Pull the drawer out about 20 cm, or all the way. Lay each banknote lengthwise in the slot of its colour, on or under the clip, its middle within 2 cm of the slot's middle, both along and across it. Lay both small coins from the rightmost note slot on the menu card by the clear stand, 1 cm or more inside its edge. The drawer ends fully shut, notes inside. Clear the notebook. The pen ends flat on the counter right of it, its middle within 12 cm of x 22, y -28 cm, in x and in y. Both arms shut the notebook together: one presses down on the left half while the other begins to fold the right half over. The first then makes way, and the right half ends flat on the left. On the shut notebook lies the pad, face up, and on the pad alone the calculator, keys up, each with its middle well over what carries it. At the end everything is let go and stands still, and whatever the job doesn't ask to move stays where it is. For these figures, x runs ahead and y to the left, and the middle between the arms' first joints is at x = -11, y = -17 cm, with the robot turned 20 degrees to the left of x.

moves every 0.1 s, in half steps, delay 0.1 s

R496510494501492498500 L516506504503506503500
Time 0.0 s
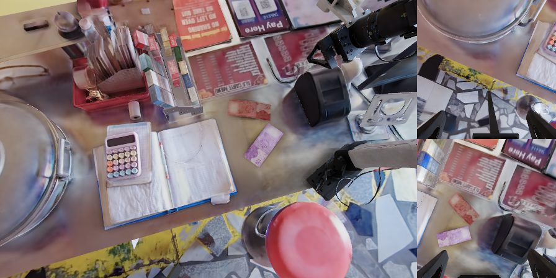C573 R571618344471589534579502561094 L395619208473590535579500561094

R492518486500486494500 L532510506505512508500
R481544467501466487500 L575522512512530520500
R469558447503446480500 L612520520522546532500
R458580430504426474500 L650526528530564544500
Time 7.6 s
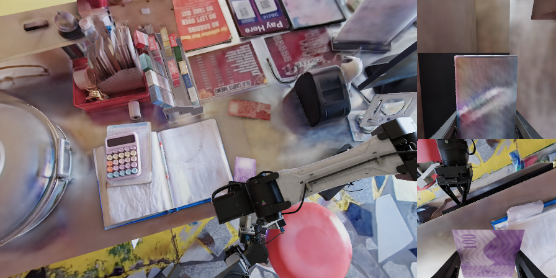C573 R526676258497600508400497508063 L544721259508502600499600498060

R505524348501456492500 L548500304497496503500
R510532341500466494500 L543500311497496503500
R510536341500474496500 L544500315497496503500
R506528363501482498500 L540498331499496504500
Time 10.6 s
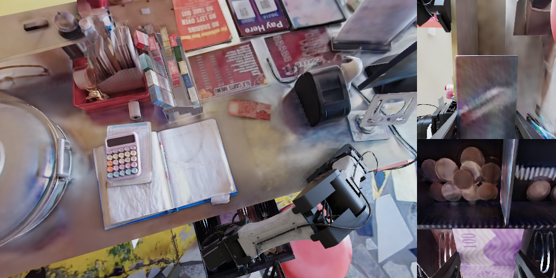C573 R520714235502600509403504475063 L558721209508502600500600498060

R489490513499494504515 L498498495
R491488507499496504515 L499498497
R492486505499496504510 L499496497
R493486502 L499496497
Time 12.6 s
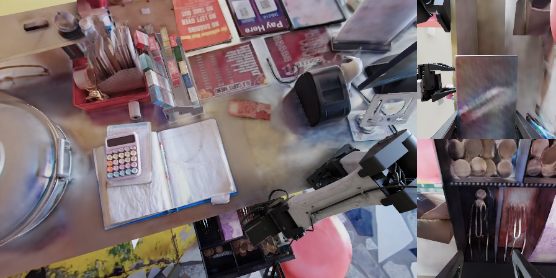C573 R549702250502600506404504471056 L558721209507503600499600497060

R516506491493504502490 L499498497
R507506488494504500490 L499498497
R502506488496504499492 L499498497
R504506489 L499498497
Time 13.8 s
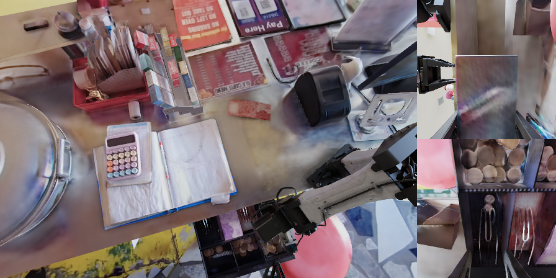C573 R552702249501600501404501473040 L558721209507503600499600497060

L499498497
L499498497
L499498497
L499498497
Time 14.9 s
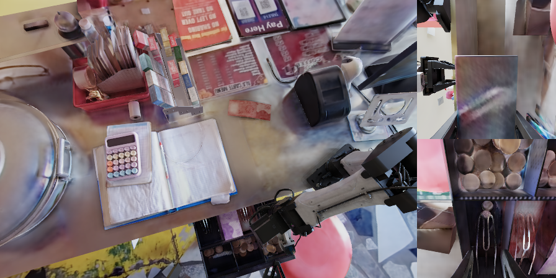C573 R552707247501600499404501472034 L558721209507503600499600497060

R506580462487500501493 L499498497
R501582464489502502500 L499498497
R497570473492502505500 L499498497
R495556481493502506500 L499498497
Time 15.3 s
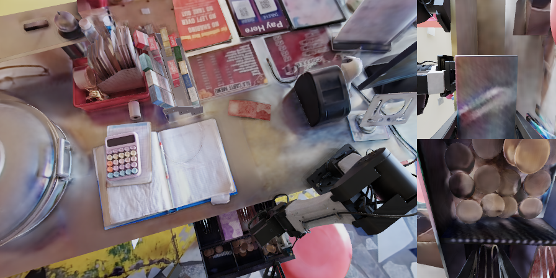C573 R554720243504600496404503471027 L558721209507503600499600497060

R493536484493502506500 L499496497
R495524490494502504500 L499498497
R500512494 L499498497
R503508497 L499498497
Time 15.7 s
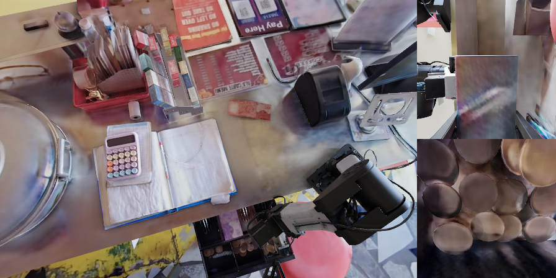C573 R554726241502600494404501472027 L558721209507503600499600497060

R503508497 L499498497
R503508497 L499498497
R503508497 L499498497
R503508497 L499498497
R503508497 L499498497
R503508497 L499498497
R503508497 L499498497
R503508497 L499498497
R503508497 L499498497
R503508497 L499498497
R503508497 L499498497
R503508497 L499498497
R503508497 L499498497
R503508497 L499498497
R503508497 L499498497
R503506497497502501495 L499498497
R503504497497502501495 L499498497
R503504497497502501492 L499498497
R501504496497502501492 L499498497
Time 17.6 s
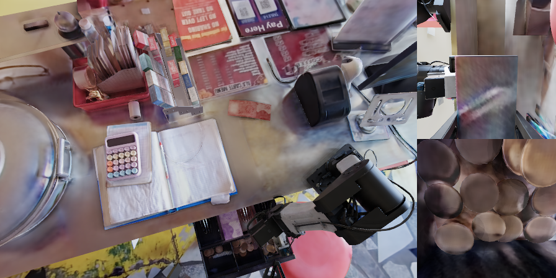C573 R554726241503600494404501472021 L558721209507503600499600497060

R501504496497500501492 L499498497
R503504497497500501492 L499498497
R503502499497500501495 L499498497
R503500499497500501495 L499498497
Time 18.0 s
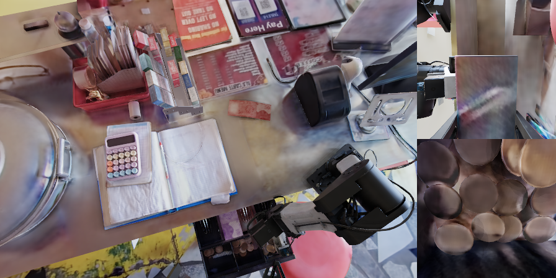C573 R554726241503600494404501472017 L558721209507503600499600497060

R502480501499500502506 L499498497
R502460501 L499498497
R499424502 L499498497
R498394506 L499498497
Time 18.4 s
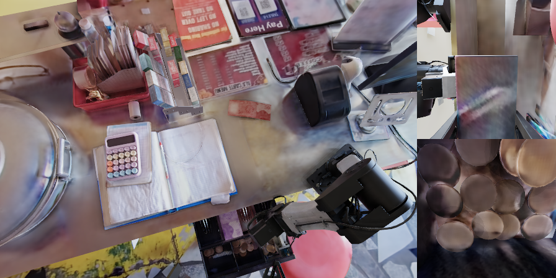C573 R553724241501600493404499472017 L558721209507503600499600497060

R501362520505510498500 L499498497
R507346533510518495500 L499498497
R509330549516528493500 L499498497
R511324564521538491500 L499498497
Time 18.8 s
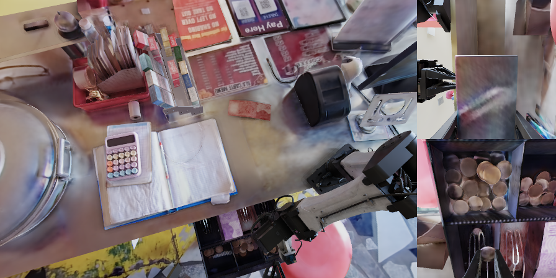C573 R550703239496599490403494476017 L558721209507503600499600497060

R513352606522548487500 L499498497
R516382641523556485500 L499498497
R519434696520564482500 L499498497
R513466722515568482500 L499498497
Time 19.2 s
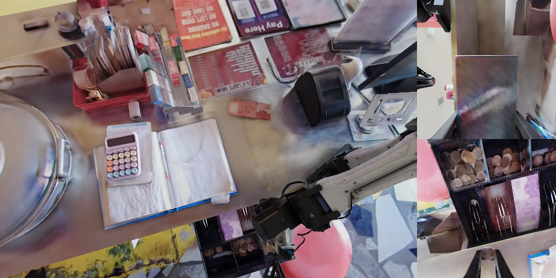C573 R546681252494600494400494501017 L558721209507503600499600497060

R504484733511568487500 L499498497
R506494728508562490500 L499498497
R504496718505556491500 L499498497
R494496714505554493500 L499498497
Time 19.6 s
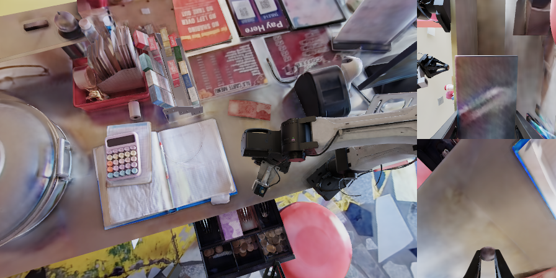C573 R544678290497600498411498546017 L558721209507503600499600497060

R482494714504554495500 L499498497
R482492714504554495500 L499498497
R482492714504556495500 L499498497
R487492711502558494500 L499498497
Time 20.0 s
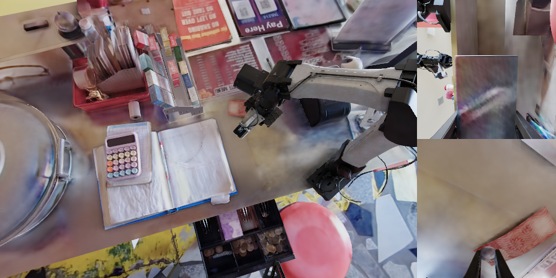C573 R539679327497600500434498575017 L558721209507503600499600497060

R492496698500558494500 L499498497
R496502687497560492500 L499498497
R501522642495544490500 L499498497
R503540602494528489500 L499498497
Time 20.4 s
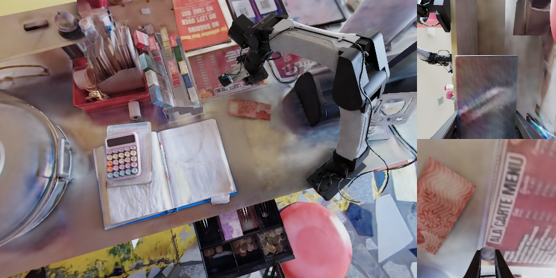C573 R533681363495600504460495592017 L558721209507503600499600497060

R513538544492514488500 L499498497
R514522514492506488500 L499498497
R518502498495504490500 L499498497
R515490499498502493500 L499498497
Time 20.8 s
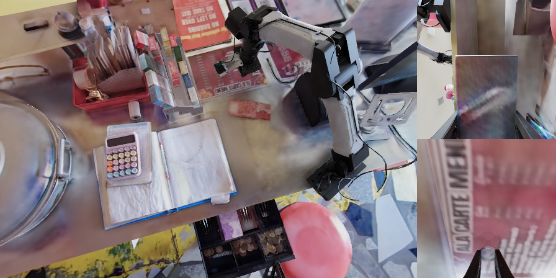C573 R532688373497600501468498595017 L558721209507503600499600497060

R518490498498502493500 L499498497
R518490498498502493500 L499498497
R518490498498502493500 L499498497
R515490499498502493500 L499498497
R513492499 L499498497
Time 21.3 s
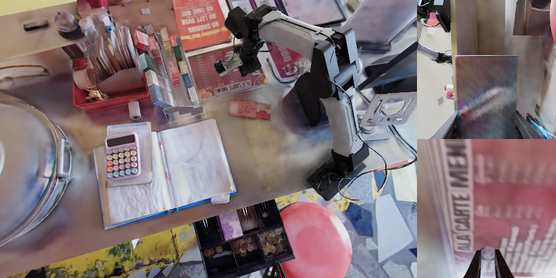C573 R533687373498600501468499595017 L558721209507503600499600497060

R509494499 L499498497
R507500498 L499498497
L499498497
L499498497
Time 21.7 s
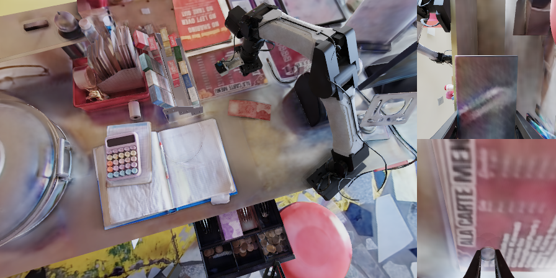C573 R534687373501600500469500595017 L558721209507503600499600497060

L499498497
L499498497
R499502502 L499498497
R499504502 L499498497
R499520502 L499498497
R499534502 L499498497
R500540500 L499498497
R501542498 L499498497
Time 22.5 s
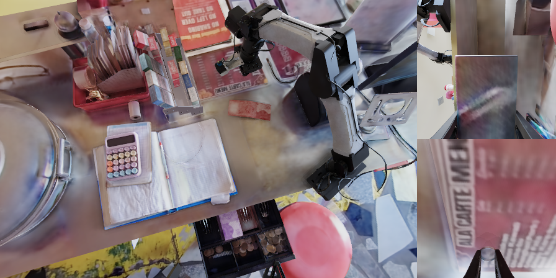C573 R534687373501600501469500595017 L558721209507503600499600497060

R500532500500500500516 L499498497
R499522502502500501516 L499498497
R500516500500500500511 L499496497
R501514498 L499498497
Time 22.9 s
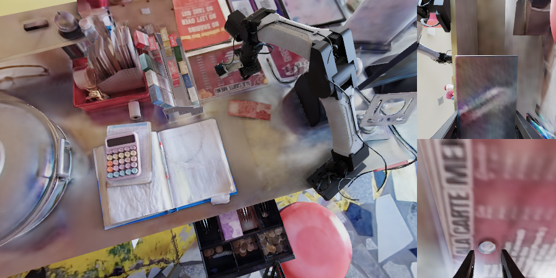C573 R534691373501600501469500595032 L558721209507503600499600497060

R501512498 L499498497
R501512498 L499498497
R501512498 L499498497
R501510498 L499498497
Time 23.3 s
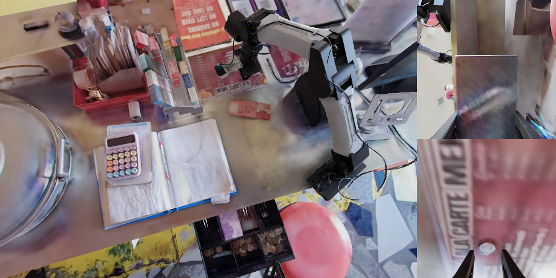C573 R534691373501600501469500595033 L558721209507503600499600497060

R502486494 L499498497
R502460494 L499498497
R498432471501508498509 L499498497
R494406450501516496509 L499498497
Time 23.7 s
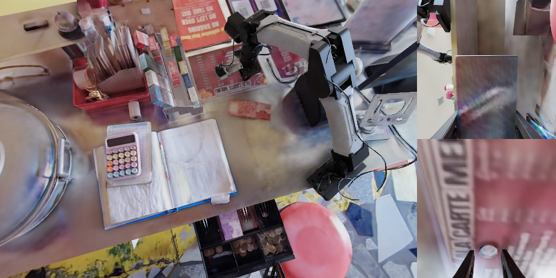C573 R534692372502600499469501595035 L558721209507503600499600497060

R481406405505538493527 L499498497
R467410363506554490523 L499496497
R466442343505564487532 L499498497
R469474348506570485520 L499498497
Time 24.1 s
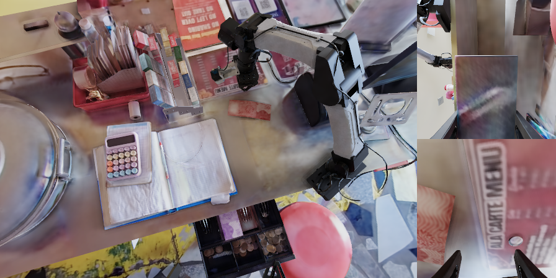C573 R531684358507600499484502599068 L558721209507503600499600497060

R487488401504558489510 L499498497
R499486448507546494500 L499498497
R501472487508530501500 L499498497
R504468501507518503500 L499498497
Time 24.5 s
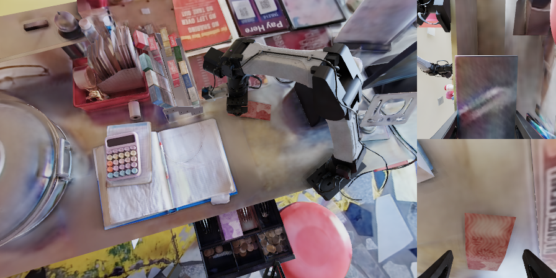C573 R527686340514599496507503600083 L558721209507503600499600497060

R500466504507508505500 L499498497
R501466503507504505500 L499498497
R501466503505502504500 L499498497
R501466503505502504500 L499498497
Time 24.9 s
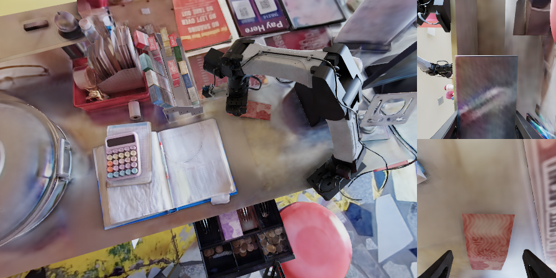C573 R527686340515599496513502599083 L558721209507503600499600497060

R501468503505500504500 L499498497
R501476503 L499498497
R502488501 L499498497
L499498497
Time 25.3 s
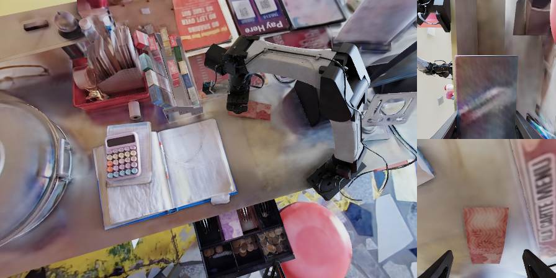C573 R527682340512599499513499599083 L558721209507503600499600497060

L499498497
L499498497
L499498497
R497502501 L499496497
R497502501 L499498497
L499498497
L499498497
L499498497
L499498497
